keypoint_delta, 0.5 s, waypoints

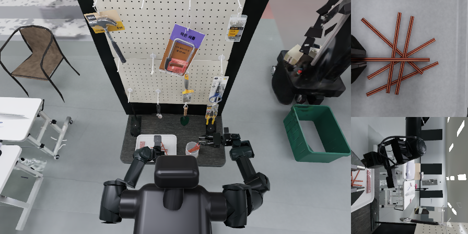R 140 1166 611, -99 9 6, 6 -1 100, 24. L -137 1371 585, 0 96 28, 100 0 1, 14. Camera 1394, -2 83 56, 100 2 0

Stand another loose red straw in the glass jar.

R500500500500500504500500496 L501504501486500499514500499
